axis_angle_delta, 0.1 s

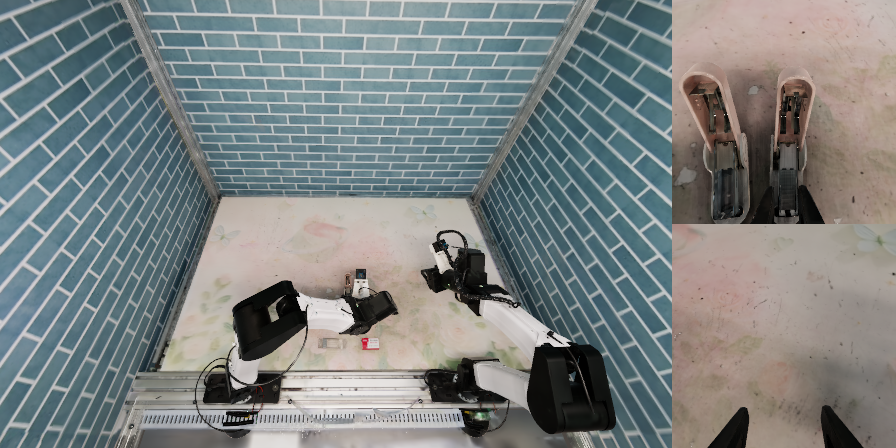R 317 -254 100, 68 25 -68, 34 -94 -1, 49. L 252 -31 36, 69 -11 -71, -7 -99 9, 17. Camera -133 65 884, 63 -1 -77, -1 -100 1

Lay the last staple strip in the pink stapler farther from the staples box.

right rotation: 0.28 -0.93 -0.24 0.1; gripper: 4.8
left position: 0.0 -0.1 1.6; rotation: -0.92 -0.39 -0.01 0.1
